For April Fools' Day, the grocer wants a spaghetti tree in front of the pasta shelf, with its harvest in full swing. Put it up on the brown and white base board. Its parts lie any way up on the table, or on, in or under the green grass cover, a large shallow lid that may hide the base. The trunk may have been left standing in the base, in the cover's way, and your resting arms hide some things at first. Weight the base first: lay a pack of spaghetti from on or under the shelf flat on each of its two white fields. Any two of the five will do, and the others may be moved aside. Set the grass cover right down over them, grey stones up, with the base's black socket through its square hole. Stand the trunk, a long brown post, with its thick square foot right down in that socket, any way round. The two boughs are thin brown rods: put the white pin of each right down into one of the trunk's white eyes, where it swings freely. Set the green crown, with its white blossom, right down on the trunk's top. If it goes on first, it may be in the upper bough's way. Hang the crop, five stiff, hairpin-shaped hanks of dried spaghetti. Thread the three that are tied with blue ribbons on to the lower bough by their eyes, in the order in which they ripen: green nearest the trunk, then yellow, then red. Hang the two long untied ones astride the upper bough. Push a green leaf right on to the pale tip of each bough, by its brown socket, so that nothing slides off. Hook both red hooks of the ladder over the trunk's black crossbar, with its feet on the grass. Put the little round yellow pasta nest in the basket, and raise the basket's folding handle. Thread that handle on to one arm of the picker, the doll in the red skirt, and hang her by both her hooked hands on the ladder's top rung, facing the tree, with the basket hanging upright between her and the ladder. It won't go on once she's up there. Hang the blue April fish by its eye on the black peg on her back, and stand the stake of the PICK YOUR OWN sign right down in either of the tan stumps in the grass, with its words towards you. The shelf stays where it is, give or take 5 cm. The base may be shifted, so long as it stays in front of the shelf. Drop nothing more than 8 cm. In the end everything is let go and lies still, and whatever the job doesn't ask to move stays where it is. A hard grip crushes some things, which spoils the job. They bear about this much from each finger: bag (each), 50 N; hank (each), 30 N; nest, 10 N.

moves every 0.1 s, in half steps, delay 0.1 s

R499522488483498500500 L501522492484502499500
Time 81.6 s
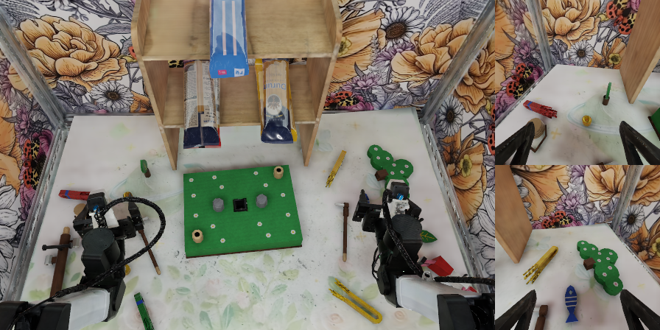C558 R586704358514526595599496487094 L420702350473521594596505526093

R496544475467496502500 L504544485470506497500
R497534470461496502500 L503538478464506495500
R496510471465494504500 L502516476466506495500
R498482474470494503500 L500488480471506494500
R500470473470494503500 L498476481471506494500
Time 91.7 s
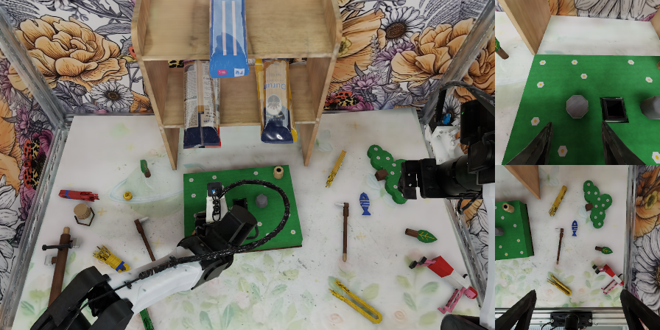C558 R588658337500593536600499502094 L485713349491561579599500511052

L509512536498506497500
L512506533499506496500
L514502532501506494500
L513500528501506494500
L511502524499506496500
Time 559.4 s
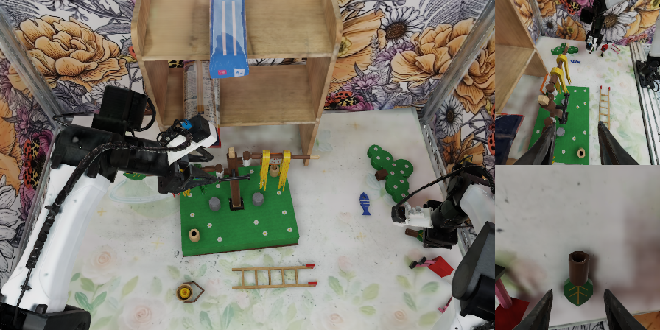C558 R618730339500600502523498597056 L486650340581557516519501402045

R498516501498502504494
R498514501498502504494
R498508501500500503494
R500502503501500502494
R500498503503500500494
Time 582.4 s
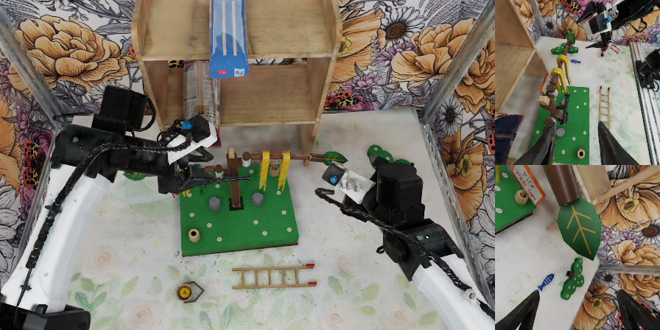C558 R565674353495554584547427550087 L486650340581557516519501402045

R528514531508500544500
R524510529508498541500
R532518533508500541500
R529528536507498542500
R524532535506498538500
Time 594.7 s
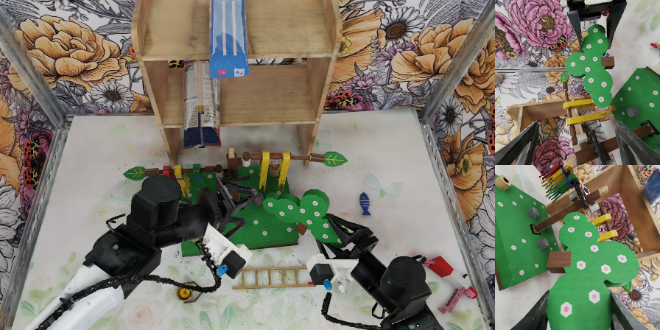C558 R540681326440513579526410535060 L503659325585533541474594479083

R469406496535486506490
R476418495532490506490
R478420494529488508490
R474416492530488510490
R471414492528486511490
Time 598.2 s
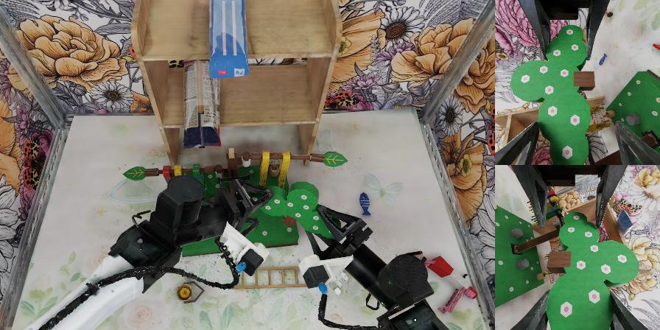C558 R533667324432499574525406522060 L511665328584535541472593478083

L524474525507494492500
L518472521507494492500
L517472520507494492500
L519474518505496494500
L519476518505498494500
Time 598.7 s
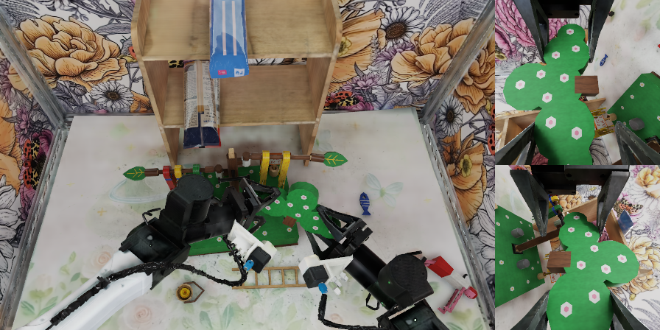C558 R533667324432500574525406523060 L514666329584535541472593478083

L519478518504498495500
L512474516505496494500
L511472514505496494500
L507472512505496494491
L508472514505496494491
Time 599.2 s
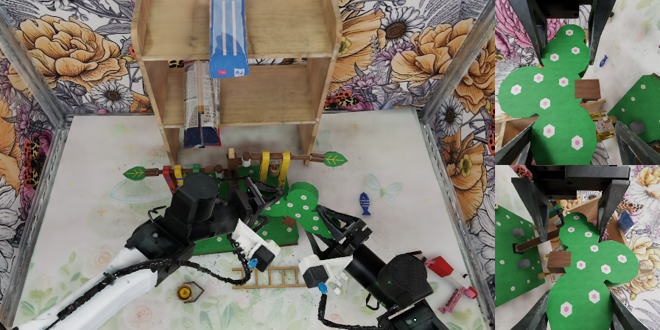C558 R533667324432500574525406523060 L515667330584536540471593478082

L508472514505496494482
R500496500 L505472514505496494482
R500496500 L504478512504496495482
R500496500 L502488509503496498482
L502488509503496498482
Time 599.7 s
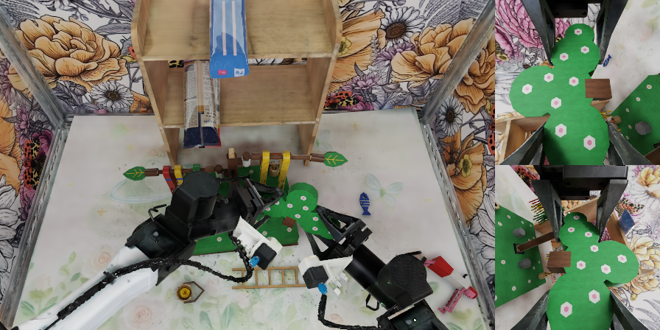C558 R533668324432500573525406523060 L516665331585534541473594479060

L502488506503496498491
L501488504503498498491
L501488504503498498491
L501488504
L501490504
L500490503
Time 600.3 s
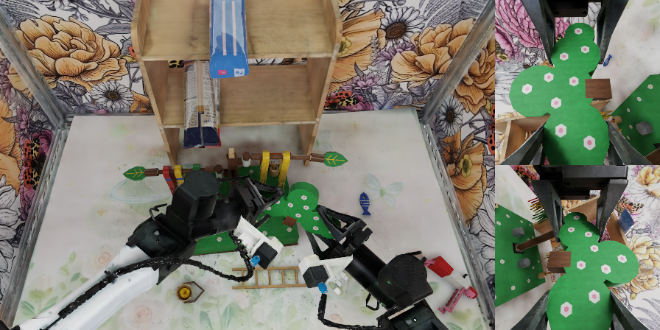C558 R533668324433500574525406523060 L516665331584534541472594479059

L500492503
L500492503
L500492503
L500492503
L500492503
L500492503
L500492503
L500492503
L500492503
L501494502
L500494500
R500500500500500500520 L500494500
R498500501499500498520 L500494500
R498500501499500498514 L502496499
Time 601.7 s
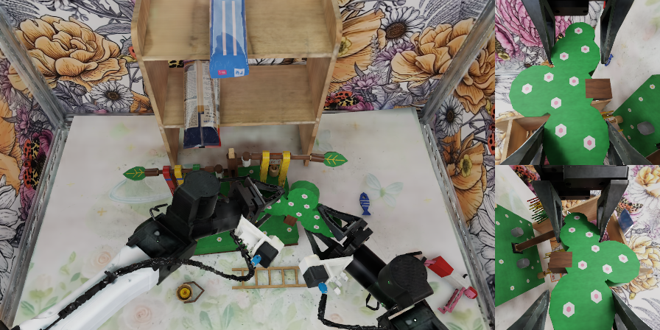C558 R533667324433499574526406522071 L517664332584532543474594479059

L500508493
R500508500 L500512493498504504490
R500508500 L498512494498504504490
R508522484491496494500 L498512494498504504490
R516536468485492494500 L500512493498504504490
R514538469485492494500 L500512493
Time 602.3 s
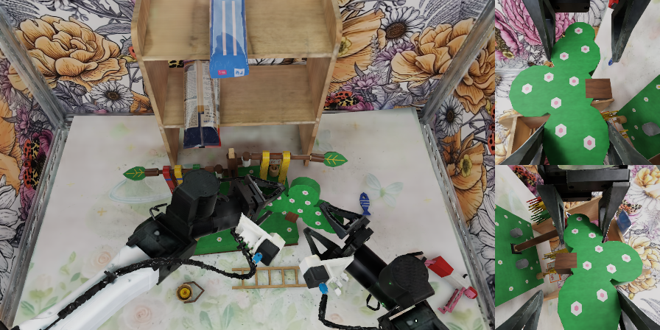C558 R533666323432499573525406523078 L517662332585531543476595480059

R522536469488496494500 L499512496
R525534474491500494500 L499510496
R527530480492502496500 L499510496
R527522482496504498500 L499510496
R523520488 L499510496
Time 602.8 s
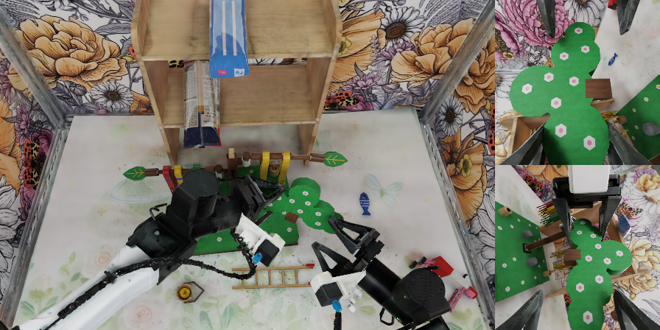C558 R537666316430500571524406524078 L517663332585531543475595481059

R521524492493504498500 L499510496
R516524495495504496500 L499510496
R518516497499506498500 L499508496
R523506498503508500500 L499506496
R523508500503508500500 L500506497
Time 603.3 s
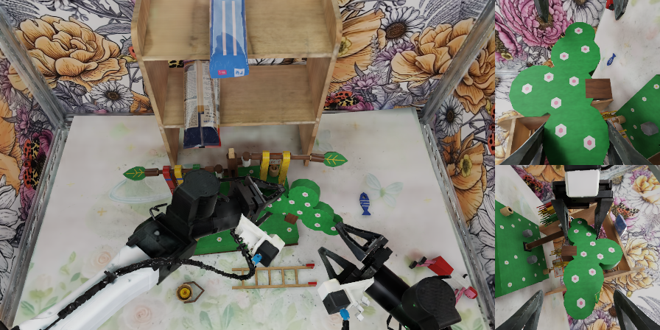C558 R540666314430500572524406523078 L517663332585532543474595480059

R518510504500506500500 L499504498
R509518506
R508520507
R506518505
R508518507
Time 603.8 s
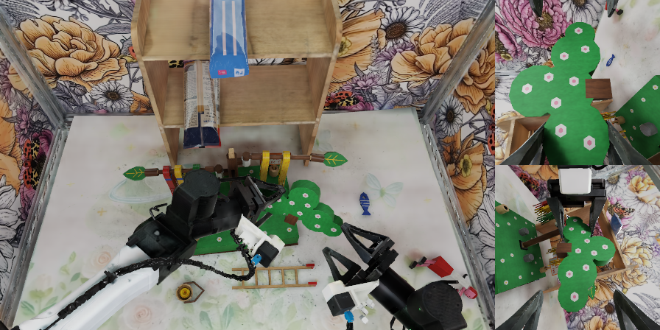C558 R541665313431498573525406521078 L517663331585532542474594480059

R505514506
R504508505
hold
hold
hold
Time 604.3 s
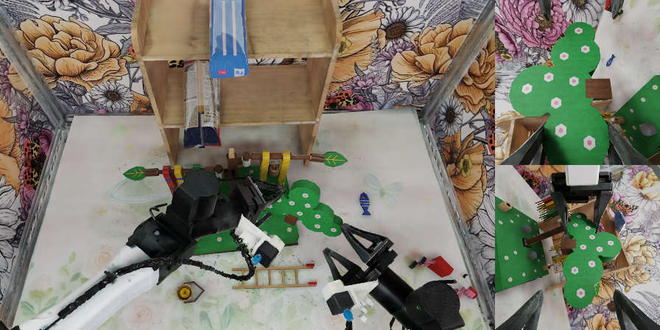C558 R542667314432500573525406523078 L517664331585532542474594480059

hold
hold
hold
R500496500
hold
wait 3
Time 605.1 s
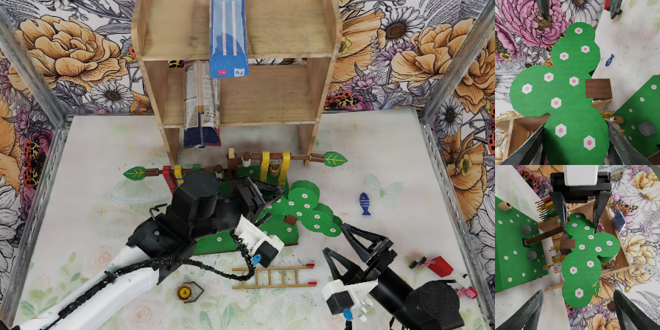C558 R542667314432500573525406523078 L517664331585533542474594480059

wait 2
L485480516505490496490
L468460531508482491490
L442432549516472485490
L424406559523466480490
L412382566529462476490
L409370568532460473490
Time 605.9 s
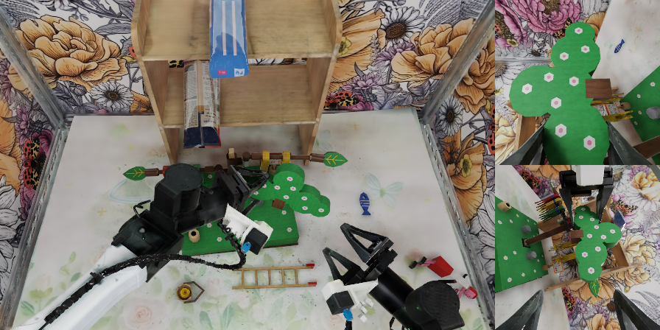C558 R542667314432499573525406522078 L508657338581526553480596482059

L423380558531466474490
L438388547532472476490
L449390538532476476490
L449388536532476476490
L442418539530474477490
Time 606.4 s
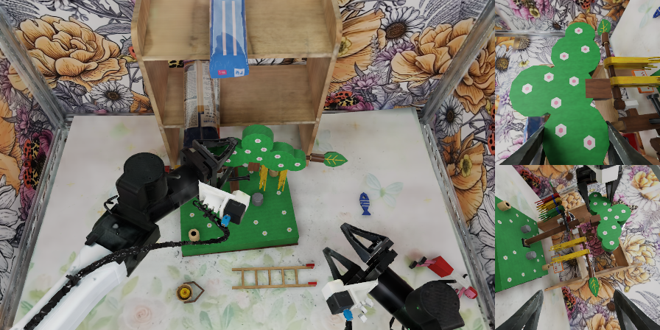C558 R542667314432499573525406522078 L495644348572510569492599493059

L439446538527474480490
L444468532522478483490
L458494524513482488490
L470498517512486489490
L478500514511488492490
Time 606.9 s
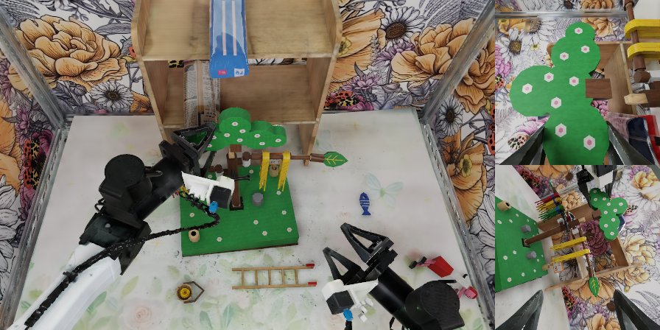C558 R542667314432499573525406522078 L486642354564499576498600502059

L484492512511490492490
L489492508508492494490
L493492508505494494490
L494500509504494495490
L496504508502494496490
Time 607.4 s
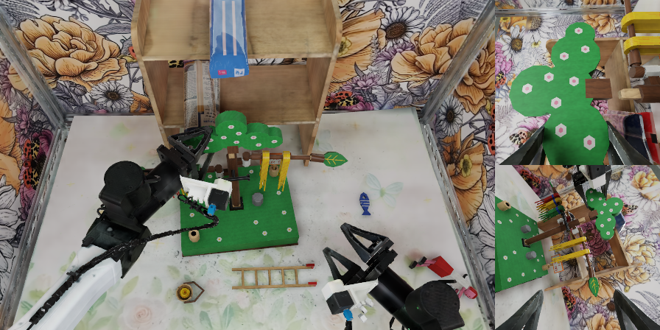C558 R542667314432499573525406522078 L484645354563497577499600504059

L498506507502494496490
L498510507500496497490
L499506508502496496490
L499500508502496496490
L499494508502494496490
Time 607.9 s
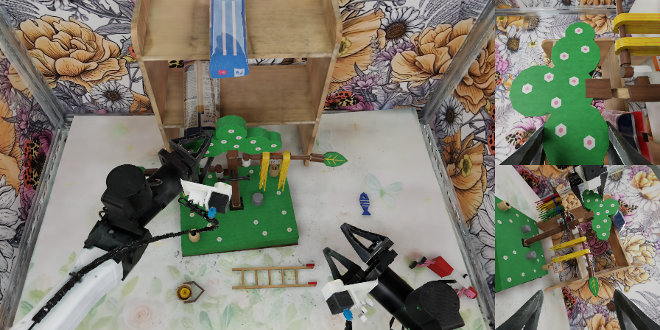C558 R542667314432499573525406522078 L484647354563498577499600503059

L497494510502494496490
L499494508502496496490
L499494508502496496490
L499496508502496496490
L499498508
L499500506
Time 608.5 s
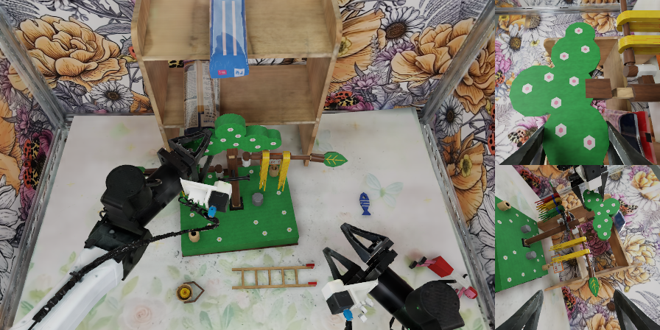C558 R542667314432499573525406522078 L484647354562497578500600504059

hold
hold
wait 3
L498504504
L496508508498498501490
L494512509
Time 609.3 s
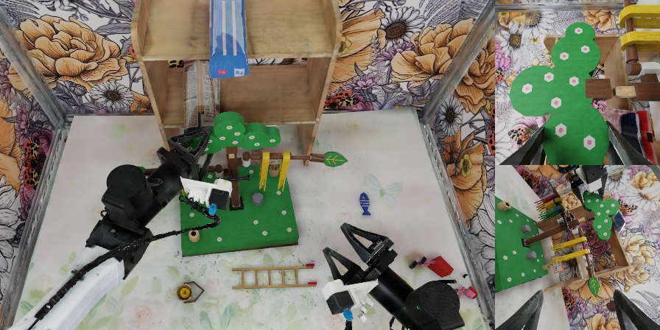C558 R542667314432499573525406522078 L484647355561496579501600504059

L496510508
L494506505
L495504504
L494502502
L496502501
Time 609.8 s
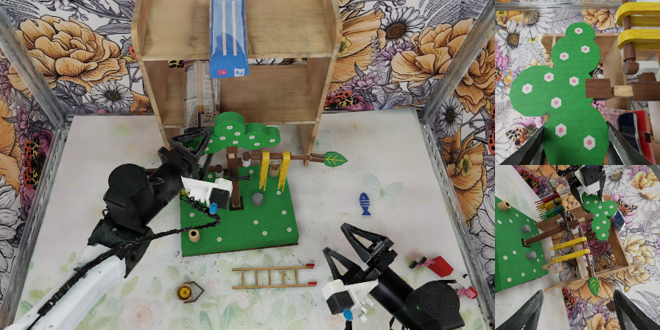C558 R542667314432499573525406522078 L484648356561497579501600504059

L497504502
L498504501
L498504501
hold
hold
hold
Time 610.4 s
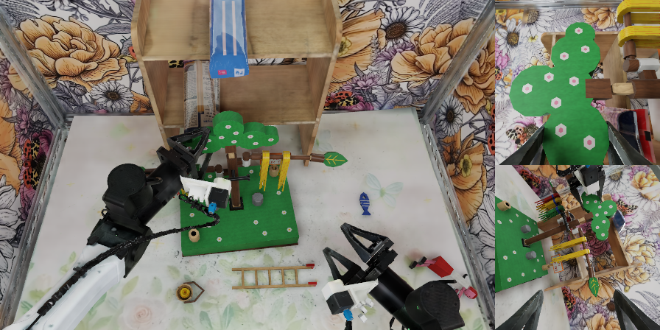C558 R542667314432499573525406522078 L483648356561497579501600504059

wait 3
L505502496498500501490
L506504495
L506506495
L505510496497502502490
L505510496
L505510496
L506512498497502502490
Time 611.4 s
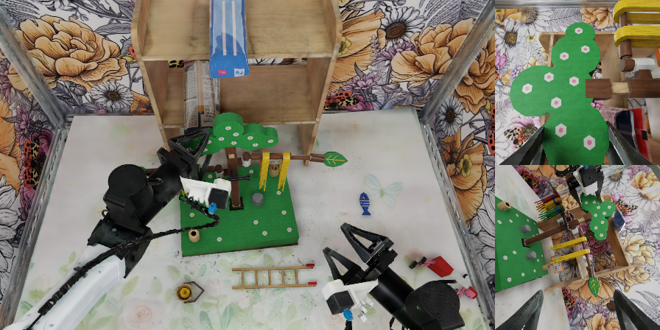C558 R542667314432499573525406522078 L483649356561498580500600503059

L506512498
L506512498
L506510498
L504510499
L504510499
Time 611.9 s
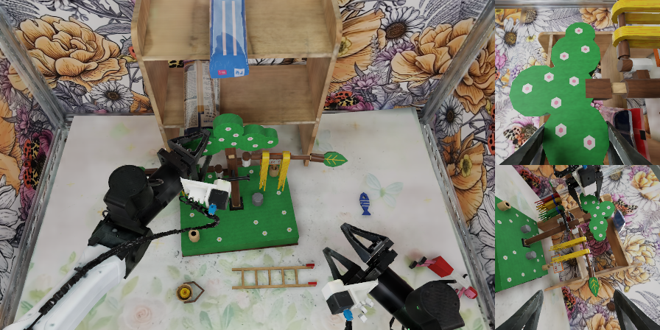C558 R542667314432499573525406522078 L483650356561498580500600503059

L504510499
L506510498
L504510499
L503510500
L503510500
L502506499
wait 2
L500496497
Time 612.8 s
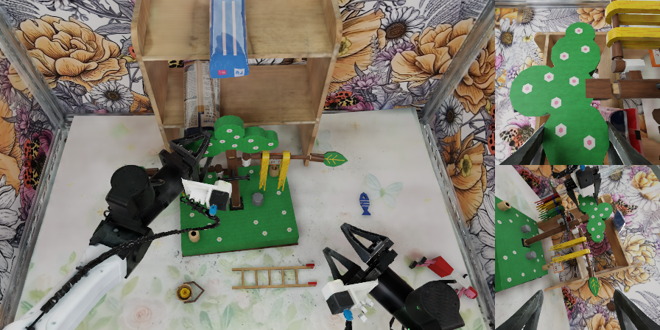C558 R542667314432499573525406522078 L483652357561500579499600501059

L500494497
L500494497
L500494497
L499494498
L499494498
L499494498
L497492500503498498490
L497490500506498495490
L497496500505498494490
L499498498507498492490
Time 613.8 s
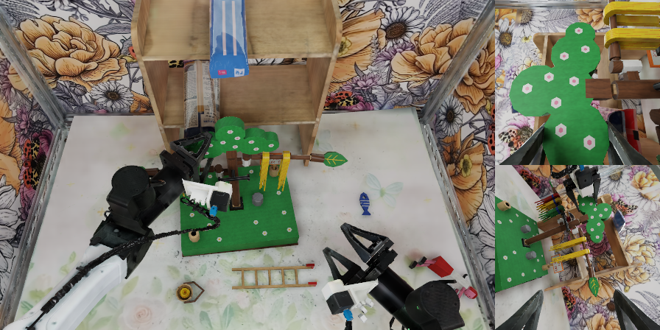C558 R542667314432499573525406522078 L484653356561500579499600501059

L500500500505498494490
L501502502
L501506502502500496490
L502510503500500497490
L502510503
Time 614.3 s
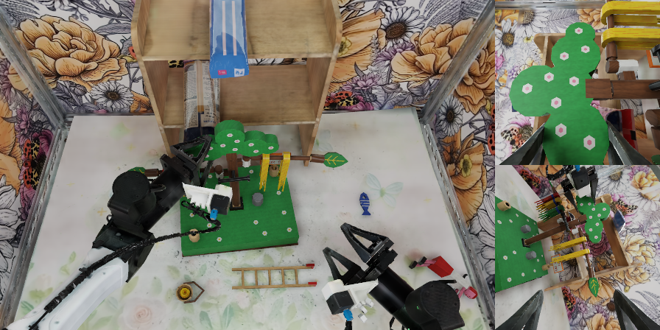C558 R542667314432499573525406522078 L483654356561498579500600503059

L502508503
L502506503
L504506505
L504506505
L502506503
L500504503
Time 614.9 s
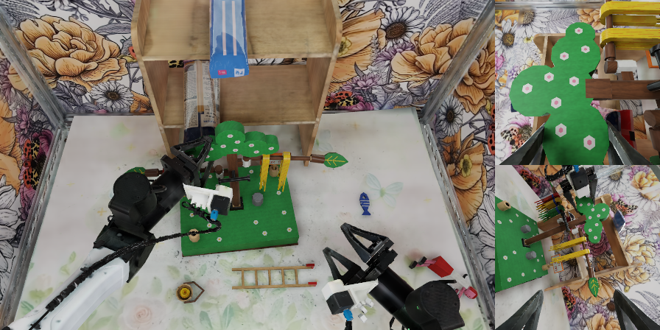C558 R542667314432499573525406522078 L484654356561497579500600503059

L500504503
L500504503
L500504503
hold
hold
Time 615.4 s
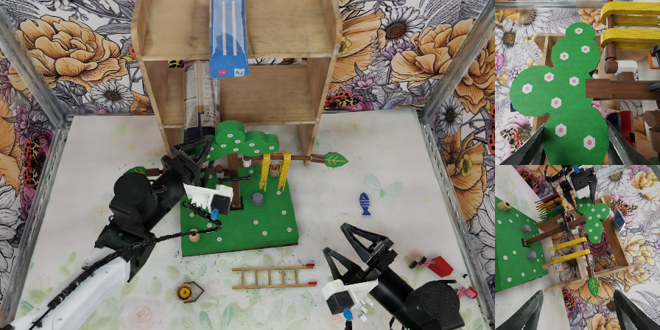C558 R542667314432499573525406522078 L484654356561497579501600503059

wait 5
L498504501498500501522
L500504500498500501522
L500502500498500501516
hold
hold
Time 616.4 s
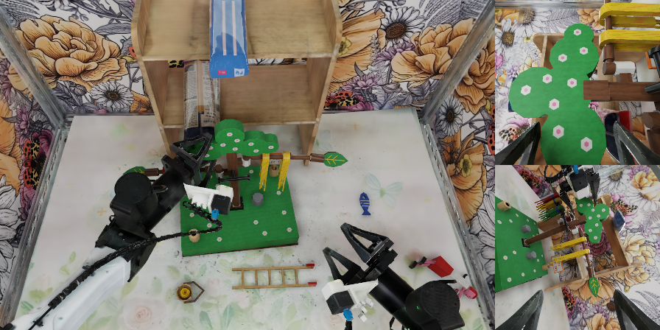C558 R542667314432499573525406522078 L484655356561497579501600503080

hold
L499496498
L499494498
L499494498
L502494499
L502494499
L499494498
L499494498
L499494498
L502494499
L499494498
L499494498
L499494498
L499494498
L488502481498502501500
L475508464496504501500
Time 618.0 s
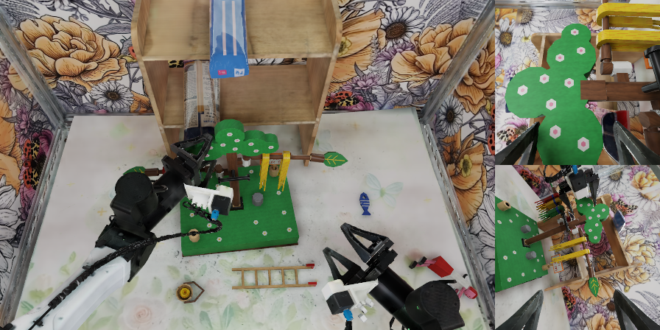C558 R542667314432499573525406522078 L484656356561498579500600502080

L458524451490498503500
L443544450482490506500
L452566456470484507492
L463582460462482509492
L482594466453480510494
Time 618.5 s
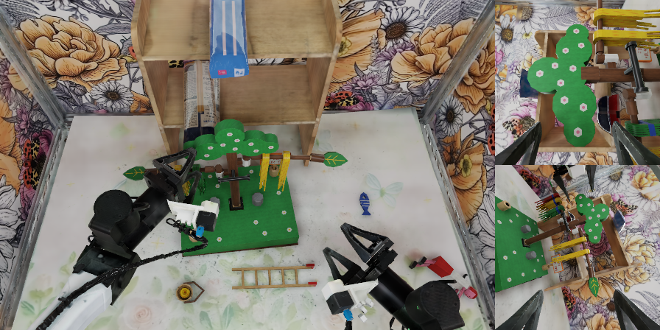C558 R542667314432499573525406522078 L476656347558502582499600498075

L498602467447478512500
L514606465442478513500
L515602464442476513500
L512590466444474515500
L510576467447474512500
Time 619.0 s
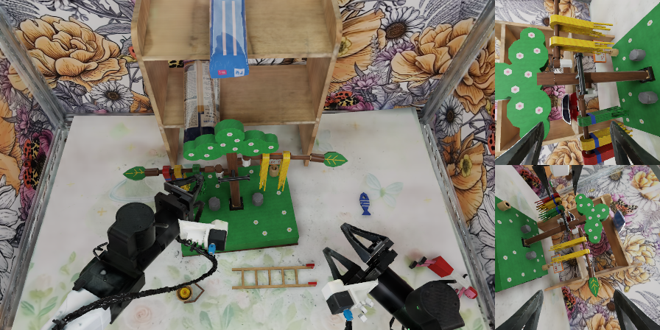C558 R542667314432499573525406522078 L479670338549529582492595471072

L513572468448474514500
L515584466445474514500
L516592465443476518500
L515592464443474518500
L514586462445474516500
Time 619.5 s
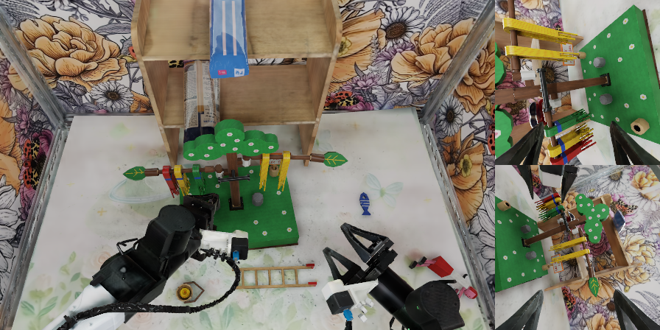C558 R542667314432499573525406522078 L486679331538555574489582444072

L514584459445476516500
L516584455445476516500
L520584453443478518500
L520584450443478518500
L517582450443478520500
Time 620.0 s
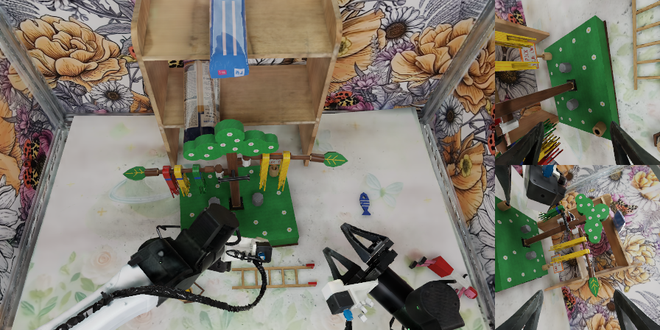C558 R542667314432499573525406522078 L493690325527577557490561422072

L515582446443478520500
L515582444441480522500
L514582439440480523500
L516582438440480523500
L516578441441480522500
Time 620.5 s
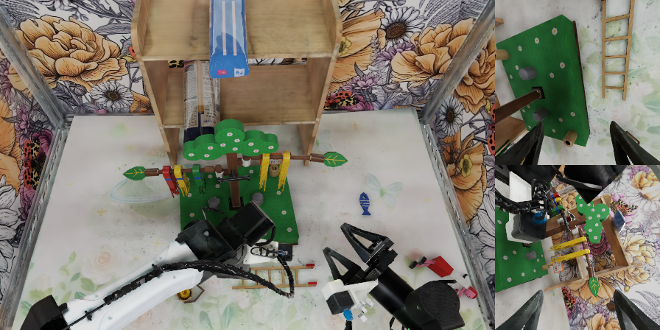C558 R542667314432499573525406522078 L500700319514593535495536407072

L512572443446482521500
L503560450456486518500
L500552453462490519500
L498546457466492518500
L500544463469492516500
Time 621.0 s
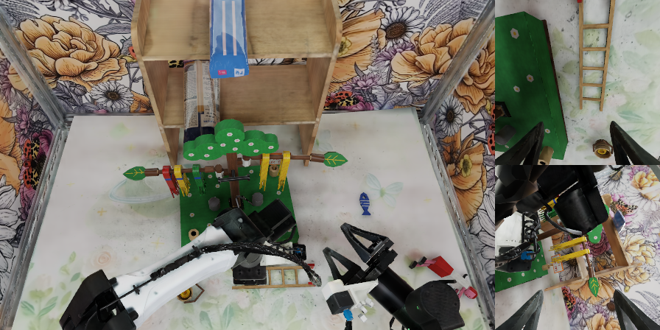C558 R542667314432499573525406522078 L506708315507599515501515401072

L494542465472494516500
L492540469476494515500
L494536475480496513500
L495536476482498513500
L496536478482498513500
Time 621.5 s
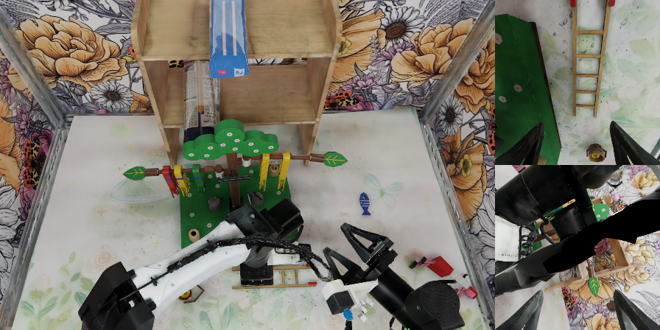C558 R542667314432499573525406522078 L508711314505600508504508400072

L493534478482500513500
L489530476482500513500
L484528475485500514500
L482526476485500514500
L484526475485500514500
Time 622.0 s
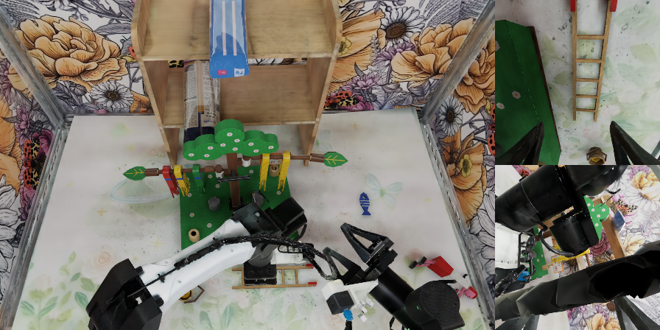C558 R542667314432499573525406522078 L510713314504600507504507400072

L482526476485500514500
L483522478488500511500
L488514484490498507500
L493506490495498504500
L495504494
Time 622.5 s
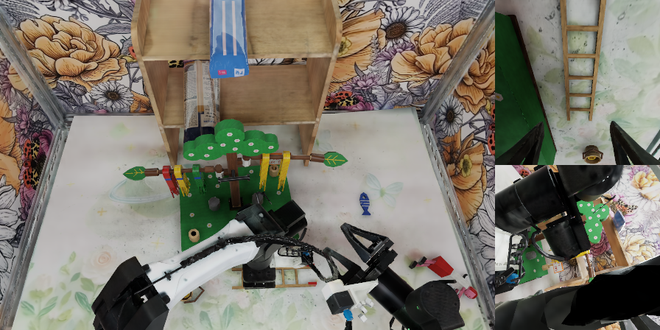C558 R542667314432499573525406522078 L508715312500600502503502400072

L498504497
hold
hold
hold
hold
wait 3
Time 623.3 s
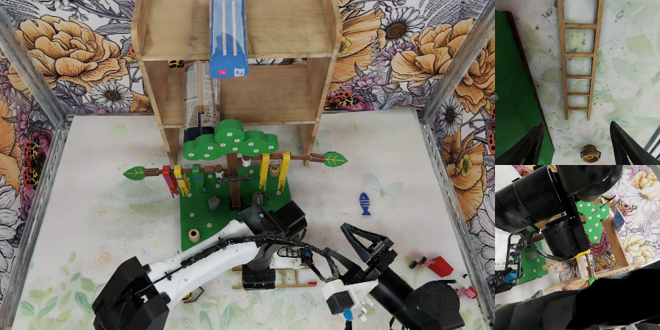C558 R542667314432499573525406522078 L508715312499600501504501400072

hold
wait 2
L510520507502502496500
L520540513504502492500
L521538514504502492500
L517540512504502492500
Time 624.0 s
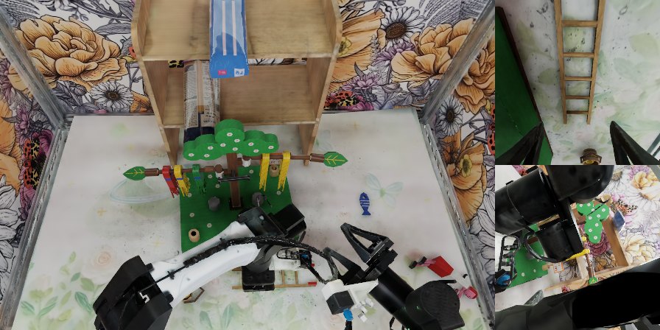C558 R542667314432499573525406522078 L508719311499600501504501400072

L513534510504502495500
L508530507
L508528507
L508524507
L508520507
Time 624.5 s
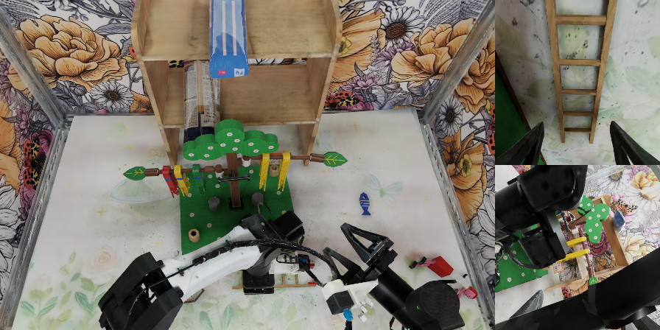C558 R542667314432499573525406522078 L508726312499600501504501400072

L508514507
L504512505502502499500
L502512503500502500500
L498514501498502501500
L496514498
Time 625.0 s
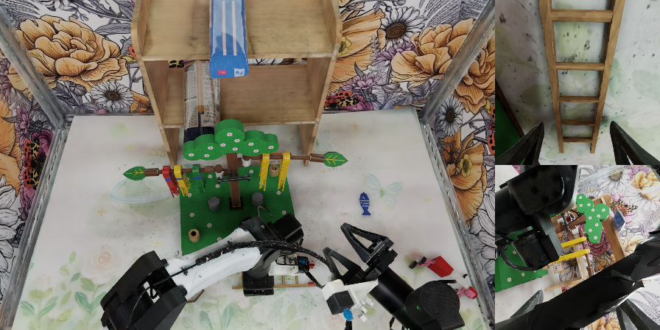C558 R542667314432499573525406522078 L508730312499600501504501400072

L497510500
L501504502
L504498505502502499495
L505498506502502499495
L504498505502502499490
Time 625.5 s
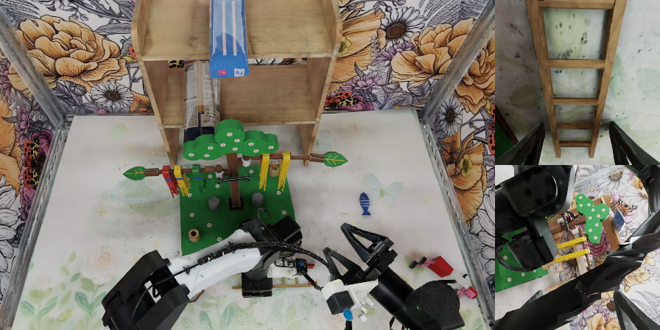C558 R542667314432499573525406522078 L507731311498600500504500400069

L504498505502502499490
L504498505502502499490
L504498505502502499493
L504498505
L502498503
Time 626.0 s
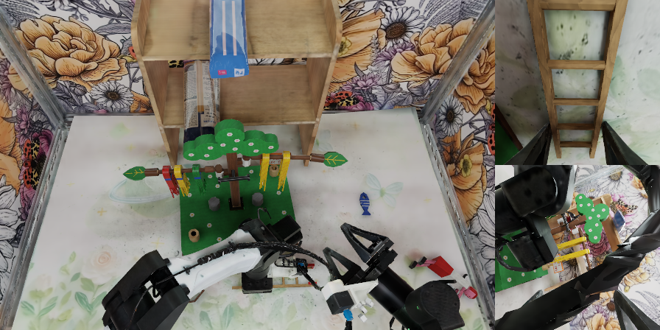C558 R542667314432499573525406522078 L507731311498600500504500400054

L502498503
L502498503
L502498503
L502498503500500500495
L501498502500500500495
L500498500500500500491
